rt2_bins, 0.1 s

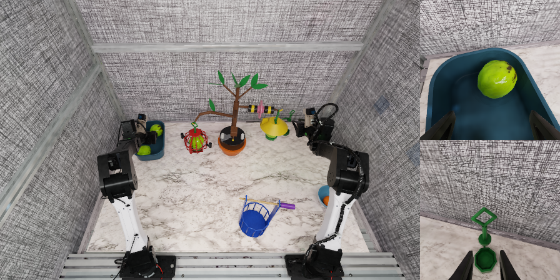R 623 -378 140, 94 25 -24, 26 -96 3, 31. L 589 400 92, 81 -12 -58, -14 -99 0, 85. Camera -123 70 887, 64 0 -77, 0 -100 -1

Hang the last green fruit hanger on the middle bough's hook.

0 131 129 127 128 128 133 169 131 128 126 137 125 118 21
